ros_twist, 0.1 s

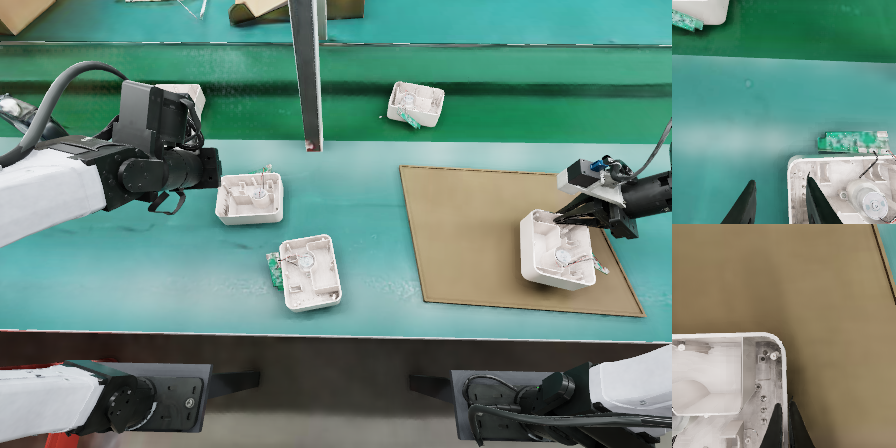R 306 -405 69, 12 52 -85, 97 -26 -2, 4. L 385 245 96, 60 4 -80, 6 -100 -1, 32. Camera 56 -7 552, 43 2 -90, 2 -100 -1

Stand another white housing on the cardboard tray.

right_twist: {linear: {x: -0.002, y: -0.027, z: -0.024}, angular: {x: 0.00, y: 0.00, z: 0.00}}
right_gripper: {position: 0.000}
left_twist: {linear: {x: -0.038, y: -0.013, z: -0.001}, angular: {x: 0.00, y: 0.00, z: 0.00}}
left_gripper: {position: 0.032}
